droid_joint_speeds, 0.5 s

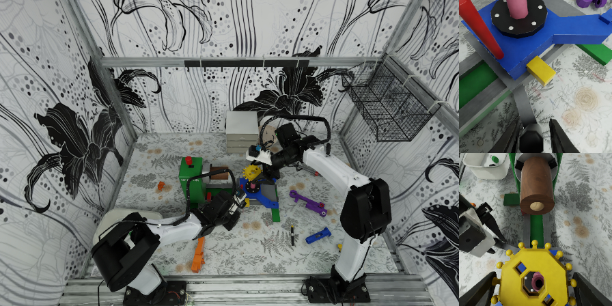R joints 22 108 94 -53 -42 -56, 359 -42 192, 3 73 -68, 100 -6 -2, 83. L joints -47 88 38 2 0 -2, 263 35 60, 49 -48 -73, -71 -71 -1, 31. Camera -125 60 884, 64 -1 -77, -1 -100 0

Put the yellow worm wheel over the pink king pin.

[0.00, 0.00, 0.00, 0.00, 0.00, 0.00, 0.29, -0.02, -0.29, -0.03, -0.26, -0.03, -0.01, 0.68]
